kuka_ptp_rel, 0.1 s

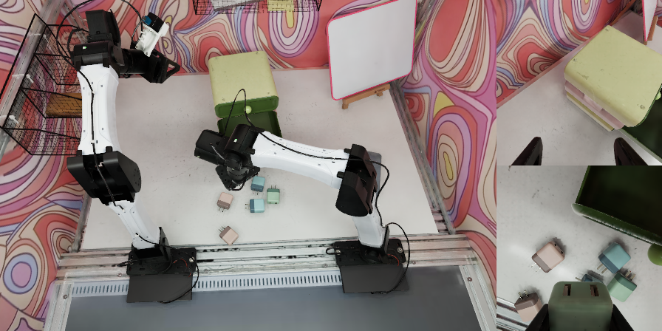R joints 66 117 109 -75 11 37, 197 71 152, 22 5 -97, 47 -88 6, 41. L joints 5 106 121 -64 39 34, 457 242 342, 57 -57 -59, -70 -72 3, 60. Camera -188 39 933, 47 0 -88, -4 -100 -2

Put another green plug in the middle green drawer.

R: PTP_REL {A1 -1.34, A2 0.79, A3 2.52, A4 -0.83, A5 -0.66, A6 -5.51}
R: GRIP(25.1)
L: GRIP(59.7)
